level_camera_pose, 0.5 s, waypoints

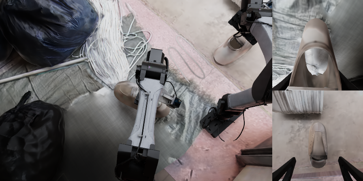R 469 767 515, 45 81 36, 62 0 -78, 94. L 49 786 225, 1 100 1, -44 1 -90, 74. Camera 933, 0 95 30, 100 0 0
R617692379545581536562500422094 L512697306501600501456501410074

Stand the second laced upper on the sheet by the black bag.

R617692379545582536562500422095 L499697303501600500509500400069
